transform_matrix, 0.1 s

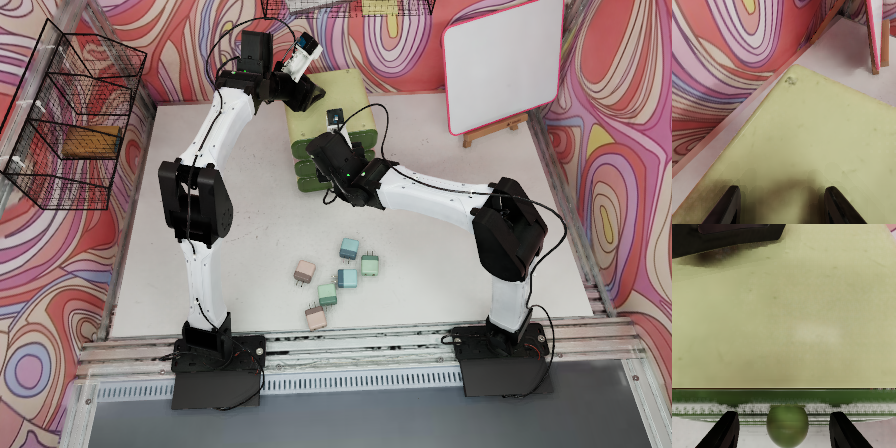R 400 33 190, 85 11 -51, 12 -99 0, 54. L 542 77 244, 52 -64 -56, -78 -62 -2, 51. Camera -188 39 933, 47 0 -88, -4 -100 -2
right matrix: 0.509 0.125 0.851 0.400 0.065 -0.992 0.107 0.033 0.858 0.001 -0.513 0.190; gripper: 0.054
left matrix: 0.340 -0.782 0.522 0.542 -0.449 -0.623 -0.641 0.077 0.826 -0.017 -0.563 0.244; gripper: 0.051

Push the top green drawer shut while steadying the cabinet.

right matrix: 0.486 0.132 0.864 0.370 0.069 -0.991 0.113 0.029 0.871 0.005 -0.491 0.180; gripper: 0.053
left matrix: 0.368 -0.782 0.502 0.540 -0.449 -0.623 -0.641 0.077 0.814 0.010 -0.581 0.234
